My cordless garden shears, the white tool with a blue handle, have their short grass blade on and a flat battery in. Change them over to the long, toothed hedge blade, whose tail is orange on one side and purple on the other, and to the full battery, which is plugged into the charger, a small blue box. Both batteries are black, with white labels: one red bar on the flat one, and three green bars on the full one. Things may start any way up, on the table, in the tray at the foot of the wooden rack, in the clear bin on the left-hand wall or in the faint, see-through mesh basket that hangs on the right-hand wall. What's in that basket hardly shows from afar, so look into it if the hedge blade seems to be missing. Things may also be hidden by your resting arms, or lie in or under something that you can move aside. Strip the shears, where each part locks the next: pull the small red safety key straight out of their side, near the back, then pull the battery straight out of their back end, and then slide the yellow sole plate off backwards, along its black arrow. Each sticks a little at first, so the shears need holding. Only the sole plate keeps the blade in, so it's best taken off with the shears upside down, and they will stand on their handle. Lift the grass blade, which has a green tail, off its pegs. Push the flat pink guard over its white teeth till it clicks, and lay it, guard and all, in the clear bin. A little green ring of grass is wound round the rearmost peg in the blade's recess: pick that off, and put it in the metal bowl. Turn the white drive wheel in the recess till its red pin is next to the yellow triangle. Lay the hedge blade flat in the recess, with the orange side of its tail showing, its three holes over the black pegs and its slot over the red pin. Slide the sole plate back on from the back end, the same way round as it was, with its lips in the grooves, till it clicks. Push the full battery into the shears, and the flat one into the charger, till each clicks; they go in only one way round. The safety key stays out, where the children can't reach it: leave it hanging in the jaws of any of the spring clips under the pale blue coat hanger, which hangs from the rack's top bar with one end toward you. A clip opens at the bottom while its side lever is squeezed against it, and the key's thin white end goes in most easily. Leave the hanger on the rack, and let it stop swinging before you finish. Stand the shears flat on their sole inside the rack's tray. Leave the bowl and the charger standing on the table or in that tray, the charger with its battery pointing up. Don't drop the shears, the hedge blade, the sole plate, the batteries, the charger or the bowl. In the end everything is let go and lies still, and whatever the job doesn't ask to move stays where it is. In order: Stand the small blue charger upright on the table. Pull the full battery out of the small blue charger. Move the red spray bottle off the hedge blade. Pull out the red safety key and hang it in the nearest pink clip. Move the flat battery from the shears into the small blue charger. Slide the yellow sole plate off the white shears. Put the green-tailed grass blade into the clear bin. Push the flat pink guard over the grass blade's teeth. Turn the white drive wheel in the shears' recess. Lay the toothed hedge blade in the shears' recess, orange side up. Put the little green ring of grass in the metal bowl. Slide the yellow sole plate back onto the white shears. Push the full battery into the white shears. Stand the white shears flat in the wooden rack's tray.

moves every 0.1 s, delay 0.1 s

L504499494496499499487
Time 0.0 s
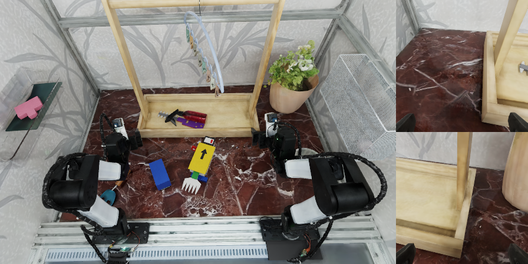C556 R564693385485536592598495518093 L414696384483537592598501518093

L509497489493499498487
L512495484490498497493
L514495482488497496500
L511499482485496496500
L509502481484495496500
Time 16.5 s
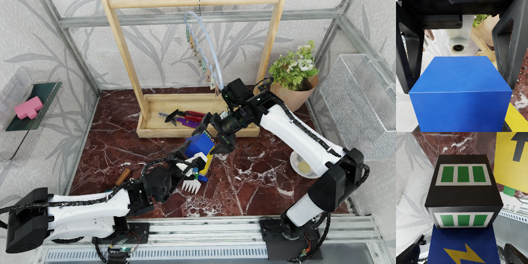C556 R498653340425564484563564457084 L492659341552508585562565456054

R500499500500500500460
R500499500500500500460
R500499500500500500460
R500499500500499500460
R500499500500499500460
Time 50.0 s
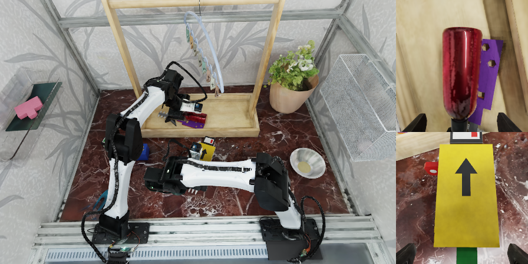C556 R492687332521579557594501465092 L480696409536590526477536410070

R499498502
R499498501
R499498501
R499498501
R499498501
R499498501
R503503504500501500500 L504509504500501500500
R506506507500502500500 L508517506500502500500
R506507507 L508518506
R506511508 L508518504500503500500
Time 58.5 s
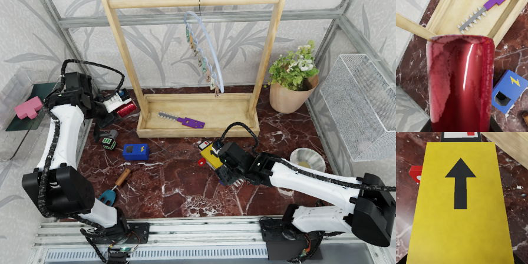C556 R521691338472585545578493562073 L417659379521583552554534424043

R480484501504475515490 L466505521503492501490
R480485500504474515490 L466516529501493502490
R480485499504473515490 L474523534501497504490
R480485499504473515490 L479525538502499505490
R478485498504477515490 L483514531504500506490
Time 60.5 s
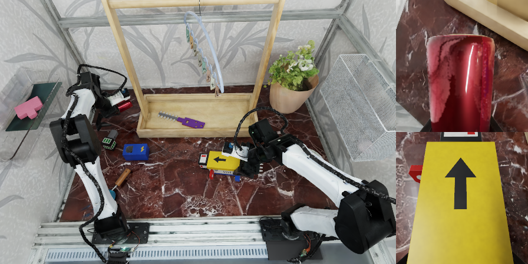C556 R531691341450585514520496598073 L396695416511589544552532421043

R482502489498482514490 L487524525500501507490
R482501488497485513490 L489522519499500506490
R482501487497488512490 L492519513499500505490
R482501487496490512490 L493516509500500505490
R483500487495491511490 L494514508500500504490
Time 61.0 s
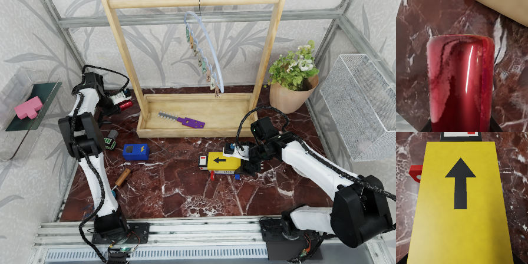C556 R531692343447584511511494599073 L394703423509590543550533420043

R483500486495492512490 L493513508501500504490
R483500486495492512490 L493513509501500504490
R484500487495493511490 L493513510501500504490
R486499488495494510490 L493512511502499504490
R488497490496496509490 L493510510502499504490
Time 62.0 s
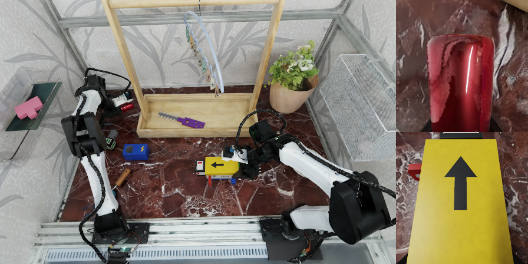C556 R527694339441581502504500600073 L393708425508591541549532419043

R496492503501500503490 L496504506501500503490
R496493504502500503490 L497502504
R497493505502500503490 L498500502
R497493505502500503490 L499498500
R497493505503500502490 L499498500
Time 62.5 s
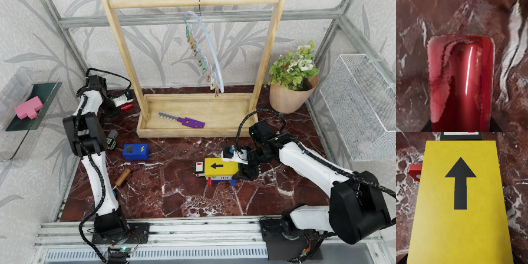C556 R527694338440580501503502600073 L392710426505591542548535419043

R498494505503500502490
R498494506503501501490
R498494506503501501490
R498495506503501501490
R499495506503501501490
R499495505
R499496504
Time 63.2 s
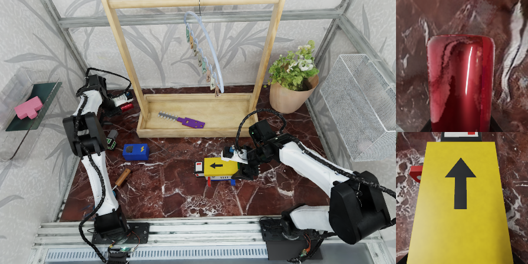C556 R526693338439579501503501600073 L392710427505590542548535419043

R499497503
R500498502
hold
hold
hold
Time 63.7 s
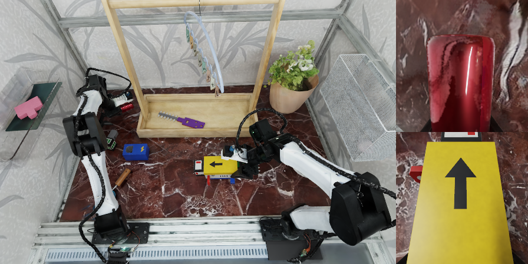C556 R526692339438579503504500600073 L392710426505591542548535419043

hold
R500504501500500505490 L500503500
R500508501501499510490 L500506500
R499510499501499512490 L500508500501499500490
R499514495499498509490 L500510501
R497513492499497506490 L501513499
R496512493499496505490 L500511500
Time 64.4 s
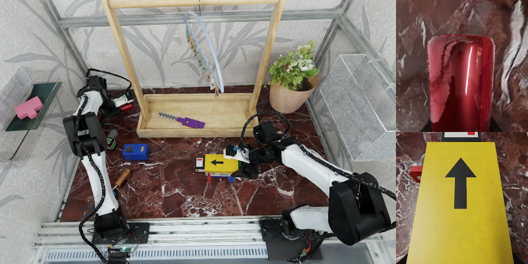C556 R527694341433574505506498600073 L392711426505590542548535419043

R497513493498497504490 L500511500
R498513492497497502490 L499509500
R499512492497498502490 L500509499
R500512491496498501490 L500509497
R500512491496498501490 L501510497
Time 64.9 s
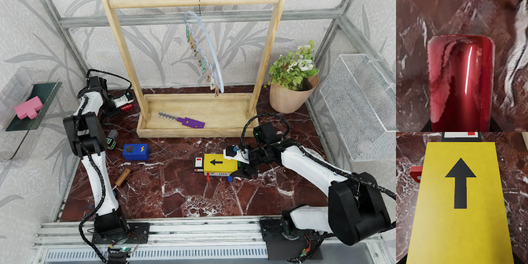C556 R526694341431572507505495600073 L391711427505590544548536420043

R500512490495498501490 L500509497
R500512490495498501490 L501509497
R500510491496498501490 L500507497
R500507494497498501490 L500504499
R501504496
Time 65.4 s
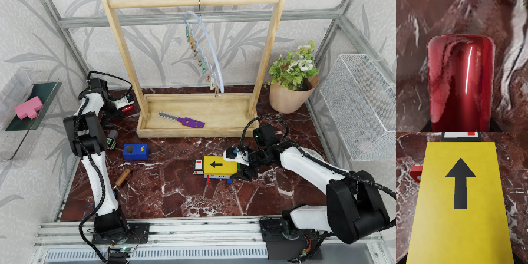C556 R526696340430571504504498600073 L392714426505590543548536420043

R501504497
R502503498
R502503498
R502503498
R501503498
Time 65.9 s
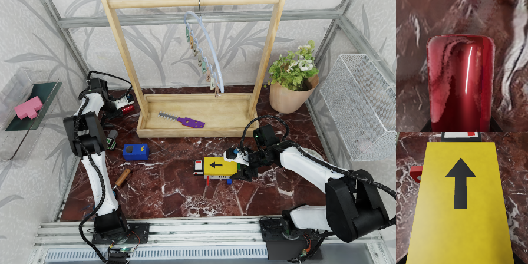C556 R525696340429570503503498600073 L392714426505590543548536420043

R501503498
R501503498
R502503498
R502503498
R502503498
R502503498
R502503498 L500501500499500500516
R501503498 L500501500499500500516
R501503498 L500500500499500500514
R502503498 L500501498
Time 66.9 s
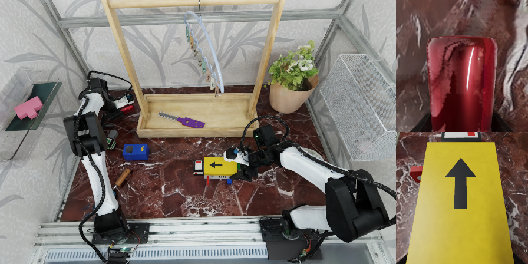C556 R525696340429570503503498600073 L392714427505590543548536420057

R502503499
R502502499
R502503498
R502502498
R502502498
R501502498
R502502498 L497483491501499500500
R502502499 L495466482
R502502499 L500450468503495498500
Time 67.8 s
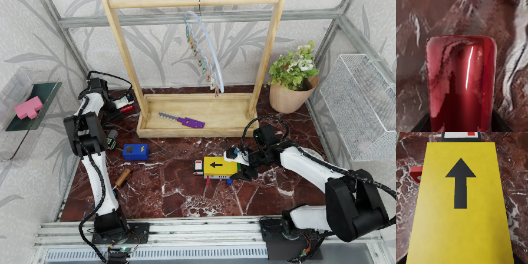C556 R525696340429570503503498600073 L392714426505591542548535420058

R501502499 L504436459506492497500
R501502499 L509428455511487495500
R501502500 L513427457515484494500
R501502500 L514432458517482493500
L515437459518481492500
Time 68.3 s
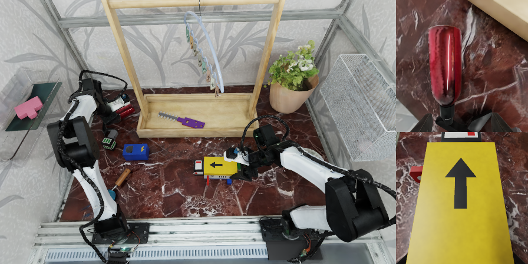C556 R525696340429570503503498600073 L396696406504590544559533427058

R501502500 L515440459518480491500
R501502500 L516441459518480491500
R501502500 L517442458518481491500
L519444456517482491500
R501502500 L523449454517484492500
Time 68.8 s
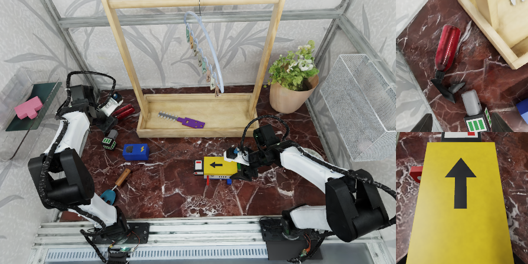C556 R525696340429570503503498600073 L403676387500581559578537449058

R501502500 L526453452516486492500
R501502500 L528466456513490493500
R501502500 L527476461511493494500
R501502500 L526485466508494494500
R501501500 L516493477505495496500
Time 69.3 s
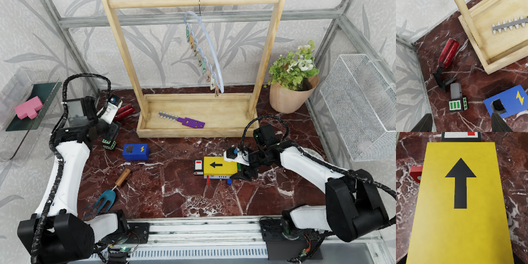C556 R525696340429570503503498600073 L415660370498569572586538465058

R501501500 L518493478504494496500
R501501500 L521494477503492496500
L528495471502491496500
L517494477503492497500
L513496477502489496500
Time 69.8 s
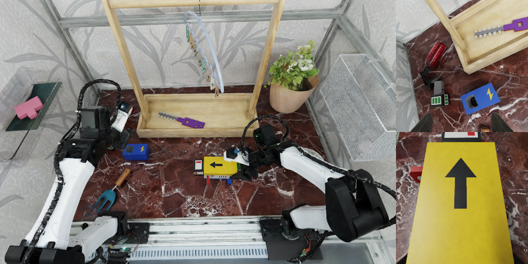C556 R525696340429570503503499600073 L428657360501568573588534467058

L514499476500486496500
L525499472499487495500
L514497479500488496500
L506492483502485495500
L505490485502484495500
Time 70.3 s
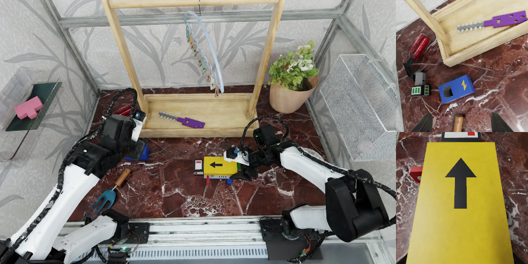C556 R525696340429570503503499600073 L439659351499572569591530470058

L516491483502486495500
L518493482501486495500
L518497480500485494500
L520499479499484494500
L522501479499484493500
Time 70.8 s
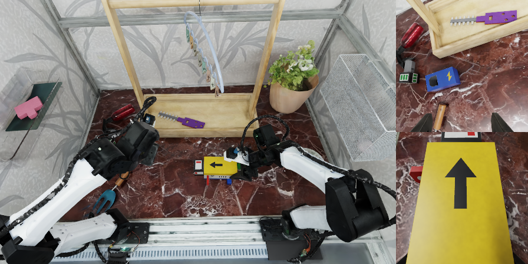C556 R525696340429570503503499600073 L451659344496575566594525477058

L512499486501486495500
L511502487500486494500
L515503487500487494500
L525506485499489494500
L518504489500491495500
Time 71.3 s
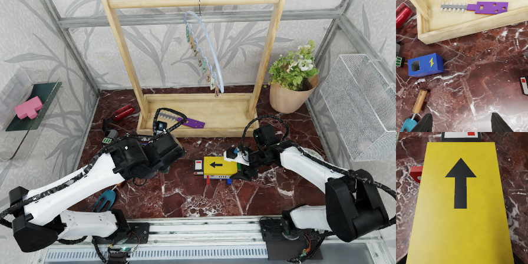C556 R525696340429570503503499600073 L462663336493580560597519485058

L516506491499491494500
L519508490498492494500
L528512488497494493500
L522510490497496495500
L522512490497496494500
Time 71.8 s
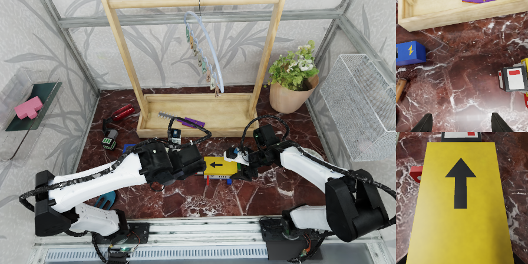C556 R525696340429570503503499600073 L473668331492583555598515491058

L527512491496496492500
L534517489495497491500
L527513491496498493500
L527513491496497492500
L530513490496497492500
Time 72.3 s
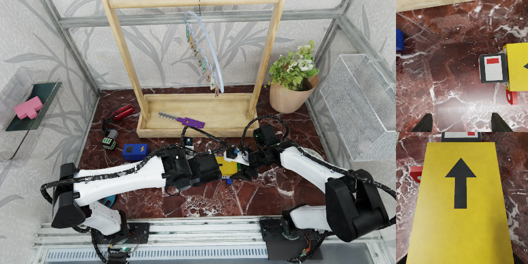C556 R525696340429570503503499600073 L483676327494587549599511493058

L535515489495498492500
L528513491496498493500
L524510493496498493500
L521506494497498493500
L521506494498499494500
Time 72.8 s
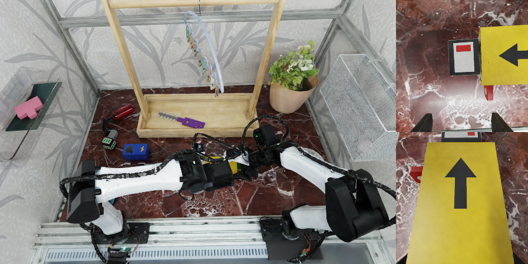C556 R525696340429570503503499600073 L494683324498590543600505494058

L518506494498499495500
L514505495498499496500
L512502497499499496500
L511501498499499496500
L510501498499500496500
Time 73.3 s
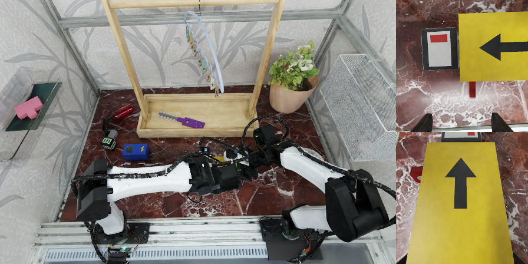C556 R525696340429570503503499600073 L499686322500592540600502495058

L509501498499500497500
L509501497499500497500
L507499498
L505498499
L503497500
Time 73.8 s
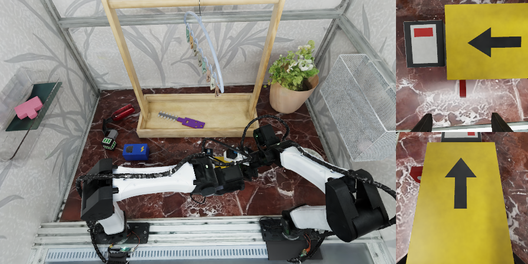C556 R525696340429570503503499600073 L502688321502593538600500495058

L502497500
L501497500
L501497500
L501497500
L500497500
L500497501
L500497501
L499497501
L499497501
L499497501
L499498501
L499498501501500499470
L499498501501500500470
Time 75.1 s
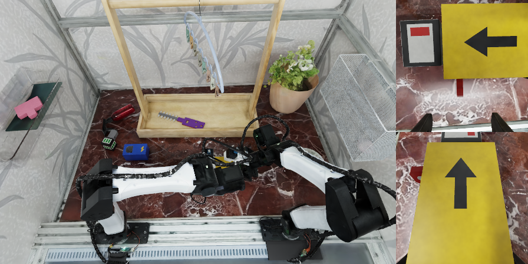C556 R525696340429570503503499600073 L503688321503593538600499495051

L499499500501500500484
hold
hold
hold
L498505507502499502500
L497510513503498503500
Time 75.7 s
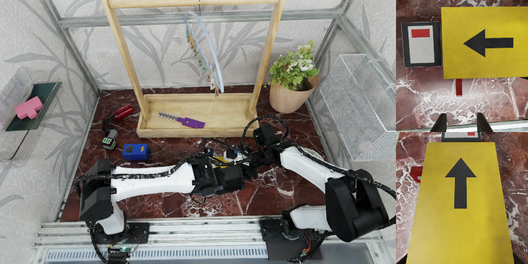C556 R525696340429570503503499600073 L503687321504592539600498495028

L498517516502498503500
L498524515501498503500
L498527514500499504500
L499526511500500504500
L501523509500501503500
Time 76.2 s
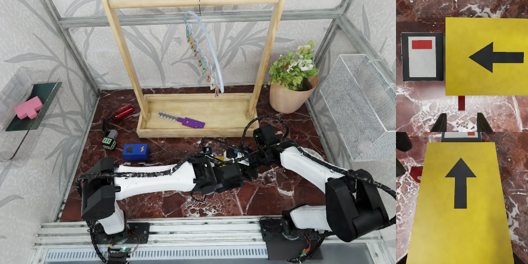C556 R525696340429570503503499600073 L503690325503591541600498498028

L500518507500501503500
L500517507500501503500
L499518507500501504500
L498520507499501504500
L497521507499501504500
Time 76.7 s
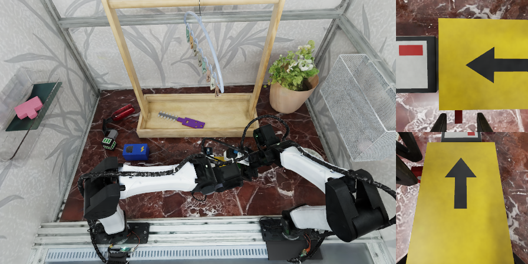C556 R525696340429570503503499600073 L503693326504591542600497498028

L497519507499501504500
L498516505499501504500
L498513504499501504500
L498513503499501504500
L497512502499501504500
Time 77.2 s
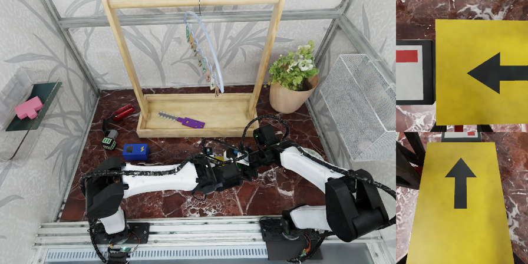C556 R525696340429570503503499600073 L503696327504591542600497498028

L497512502499501504500
L496511502499500504500
L497506501
L499502501
hold
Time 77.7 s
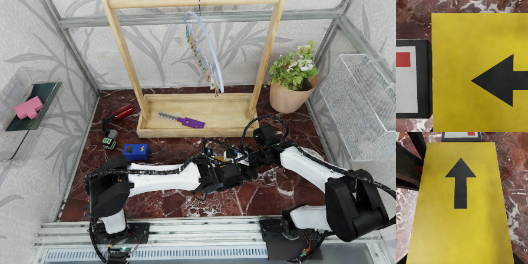C556 R525696340429570503503499600073 L503699328501591541600501497028

hold
L500500500500500500480
L500500500500500500480
L500500500500500500490
hold
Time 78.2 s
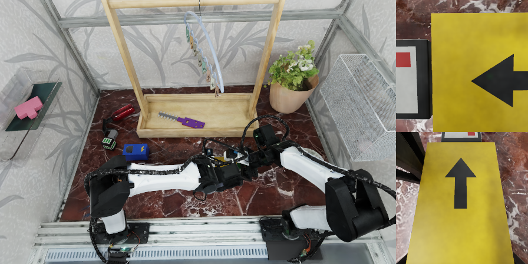C556 R525696340429570503503499600073 L503699328501591541600501497008

hold
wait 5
R501500503501501499490 L500502491496500501492
R501499506502502499490 L500503481493501501492
R501498509504503499490 L499505473490501502493
R501497512505503499490 L498507466487501503493
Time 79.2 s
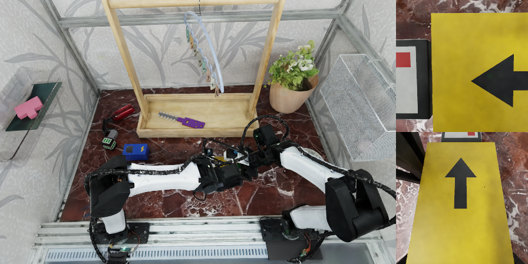C556 R525696340429570503503499600073 L503699328500591541600501497008

R501497514505504499490 L497508464485500503493
R502497516506504499490 L496508463485500503493
R501496517507504499490 L496509464484500503493
R501496519507504499490 L496511461483500503493
R501497514505503499490 L496509463488500502493
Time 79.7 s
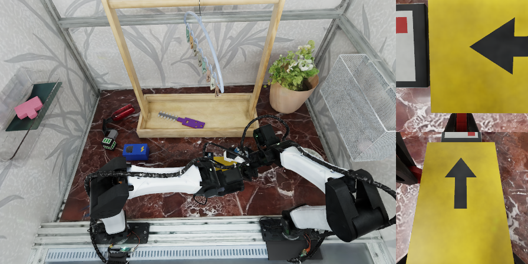C556 R525696340429570503503499600073 L503698323499593537600502497008

R500498510504502499490 L496508464492501502493
R499498507504502499490 L496507466495501501493
R499498506504501499490 L496507471495501500493
R500499504503501499490 L497505474497500499493
R500499502502501500490 L497503476498500498493
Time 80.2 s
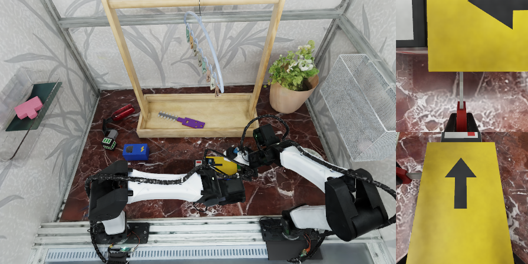C556 R525697340429570503503499600073 L503699318498592539600503497008

R499500500501500500490 L497501477500500498493
R499500498 L498500480500500497493
L498499485
L499498488498499497493
L501495492498499497493
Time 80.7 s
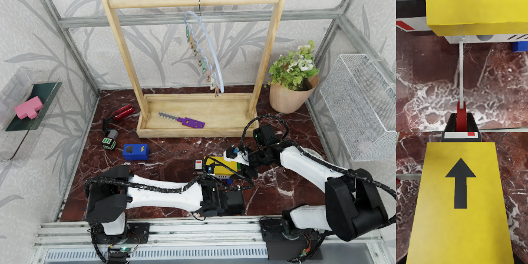C556 R525697340429570503503499600073 L502700313498591542600504496008

L502494493498499496493
L502494493498499497493
L502494494498499497493
L501495496
L500497498
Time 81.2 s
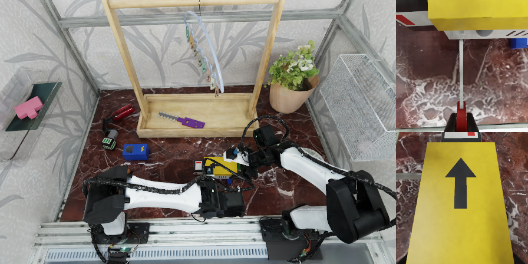C556 R525696339429570504503498600073 L502700311500591541600502497008

hold
hold
hold
hold
hold
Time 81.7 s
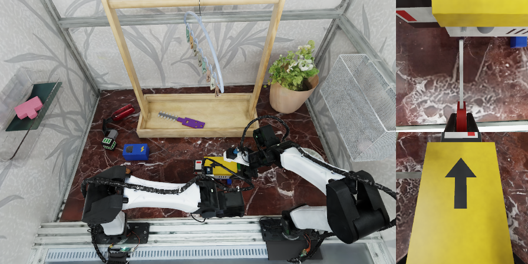C556 R525696339429570504503498600073 L502699311500592540600501497008

hold
hold
R499500499499499500521 L499487492503503498493
R499500499499499500521 L496475484505506495493
R499500499499499500519 L494467481506507494493
R497496503 L490464487510510492493
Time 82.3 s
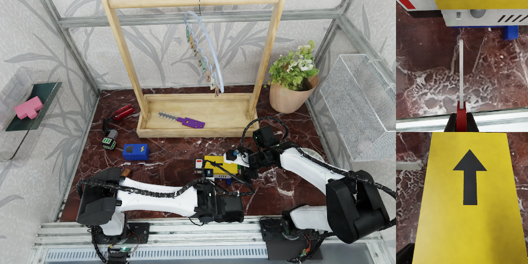C556 R526698338431573503503499600091 L502695306505591541600497492008

R496495504501500503500 L486467494513512492493
R506484504501500503500 L486477507514512493493
R517473503501500504500 L490483517515513493493
R522465503501500504500 L497489523514512494493
R514452504503500508500 L501492528514512494493
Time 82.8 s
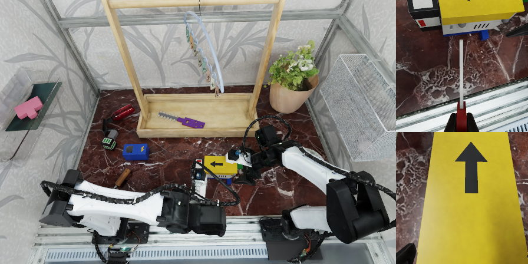C556 R530697338433574502504502600092 L497682303524584548596486476008

R503441505505498512500 L505492530514512493493
R497435505505497515500 L506491531514513492493
R494436514505498518500 L508491532514514491493
R491439521505499520500 L510490533514514490493
R489442527505499522500 L512491532514515490493
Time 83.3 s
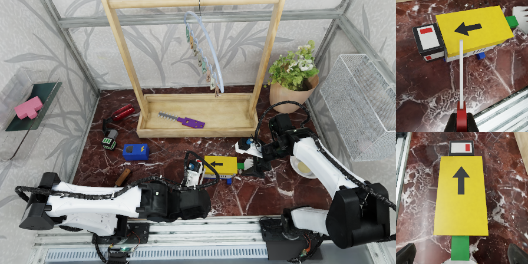C556 R534682340428569503505501600092 L495679314537575554591482462008

R490455522504499519500 L514493522510513492493
R490456526505499519500 L515492521510514492493
R490454530505499520500 L515491523510515491493
R489449539506499522500 L512492529511515490493
R491455532507500519500 L513491521510513491493
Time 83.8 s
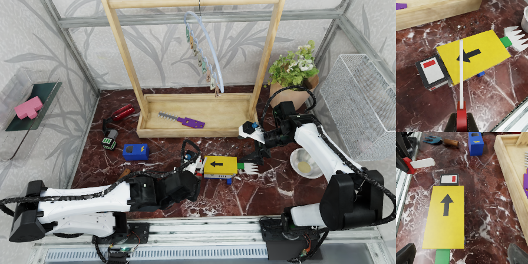C556 R532671349418557503505503600092 L494678324549566556584480450008

R491455530507500520500 L515488520511515490493
R492453533507500520500 L516487522511516489493
R492448542507500522500 L512487529512516488493
R494455536507501519500 L513487521511514489493
R494454534507501520500 L515485519512516488493
